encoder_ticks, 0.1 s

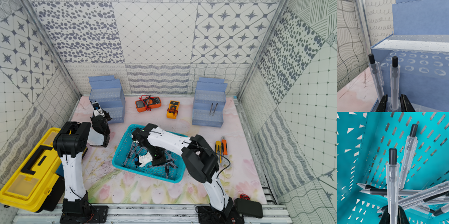R joints 54 120 96 -80 5 -48, 219 -39 69, -8 -24 -97, 97 19 -13, 9. L joints -3 129 56 74 -29 5, 539 359 103, 90 44 -1, 44 -90 -7, 18. Camera -115 -67 888, 63 0 -78, 0 -100 1
2659,3409,3139,1142,2110,1498,9,2012,3512,2685,2891,1718,2102,18

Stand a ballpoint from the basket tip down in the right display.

2659,3351,3185,1069,2110,1499,0,1983,3336,2640,2670,1683,2049,17
